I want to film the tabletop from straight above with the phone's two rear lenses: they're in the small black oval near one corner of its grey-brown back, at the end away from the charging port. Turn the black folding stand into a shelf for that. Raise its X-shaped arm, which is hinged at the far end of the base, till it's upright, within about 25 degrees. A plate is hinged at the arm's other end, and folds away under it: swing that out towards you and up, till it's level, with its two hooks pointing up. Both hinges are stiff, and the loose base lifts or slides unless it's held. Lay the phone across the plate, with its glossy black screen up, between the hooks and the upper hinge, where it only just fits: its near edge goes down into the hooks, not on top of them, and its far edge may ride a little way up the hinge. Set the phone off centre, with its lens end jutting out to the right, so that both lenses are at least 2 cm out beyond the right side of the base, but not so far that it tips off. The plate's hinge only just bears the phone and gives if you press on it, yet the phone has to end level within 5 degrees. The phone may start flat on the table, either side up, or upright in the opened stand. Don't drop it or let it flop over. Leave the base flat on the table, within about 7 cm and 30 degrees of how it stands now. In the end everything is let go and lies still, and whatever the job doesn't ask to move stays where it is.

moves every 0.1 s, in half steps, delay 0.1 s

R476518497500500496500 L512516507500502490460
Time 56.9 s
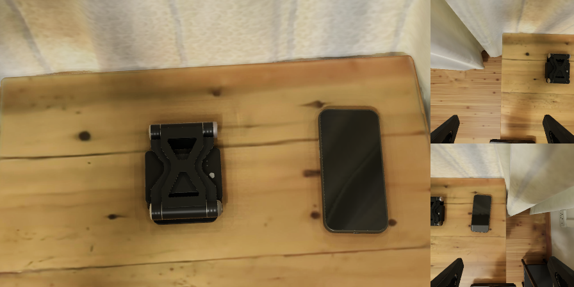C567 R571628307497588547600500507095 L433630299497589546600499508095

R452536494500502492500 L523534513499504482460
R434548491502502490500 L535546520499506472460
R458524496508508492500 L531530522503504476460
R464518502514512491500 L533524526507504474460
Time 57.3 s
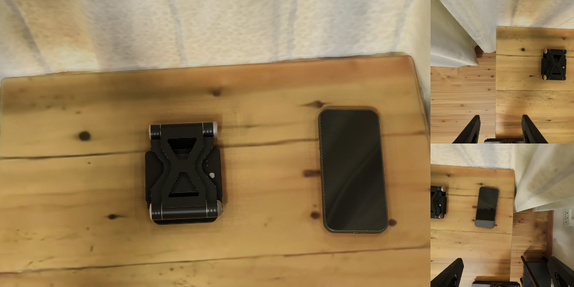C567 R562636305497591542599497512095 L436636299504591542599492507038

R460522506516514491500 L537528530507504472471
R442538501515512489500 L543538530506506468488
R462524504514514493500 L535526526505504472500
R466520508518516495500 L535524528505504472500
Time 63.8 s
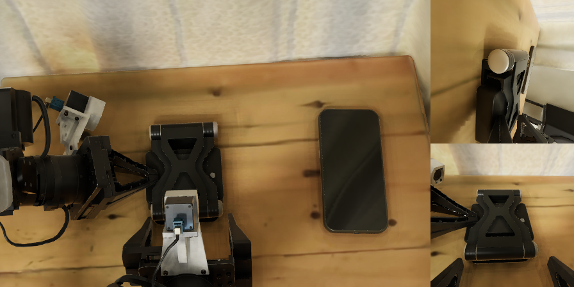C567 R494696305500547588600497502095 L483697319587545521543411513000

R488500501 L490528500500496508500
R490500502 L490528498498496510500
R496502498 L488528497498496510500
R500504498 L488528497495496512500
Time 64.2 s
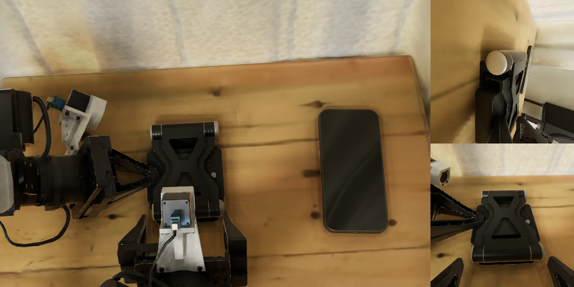C567 R492696306498548588600499502095 L483697319588543521542410511000

R502504498 L488528497495496512500
L490526498495496512500
R504502498 L490524498496496510500
L490524498496496510500
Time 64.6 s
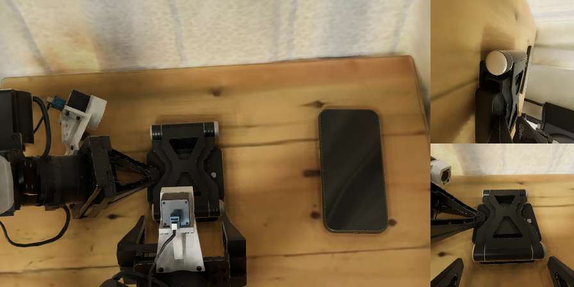C567 R492696305498549587600500503095 L483697319588543521542410511000

L490524498496496510500
L492524496496496510500
L492524496496496510500
L492524496496496510500
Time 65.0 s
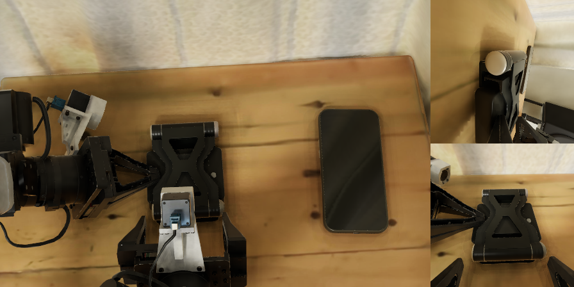C567 R492696305498549587600500503095 L484697319588543522541410510000

L490524496494496510500
L490524496493496512500
L490524496491496512500
L490524496491496512500
R504500502 L490526498494496510500
R506502504 L490530498494496510500
R505506510 L490530496494496510500
R505510516 L490530496494496510500
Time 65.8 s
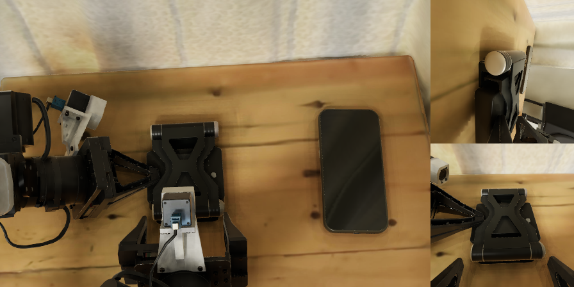C567 R493697306499549587600499502095 L484697319588542522541409509000

R501510518 L490530496493496512500
R497512518 L490530496491496512500
R495512518 L490530496491496512500
R493510518 L490530496491496512500
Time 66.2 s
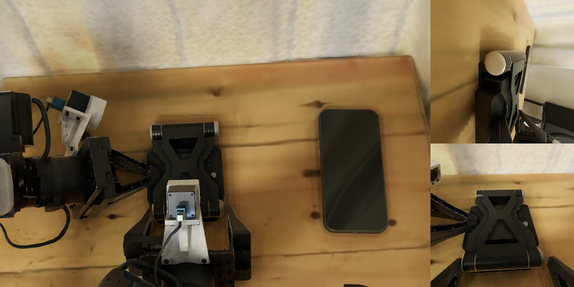C567 R494698308500549587600499501095 L484697319588542522541409509000

R493508516 L490530496491496512500
R492504510 L490530496491496512500
R490500505 L490528496493496512500
R492500504 L490530496491496512500
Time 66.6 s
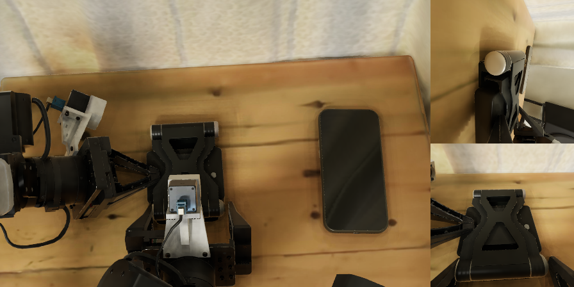C567 R494699310500549587600499501095 L484697319588542522541409509000

R492500504 L492530496491496512500
R492500504 L490530496491496512500
R494500504 L490530496491496512500
R496498502 L490530496493496512500
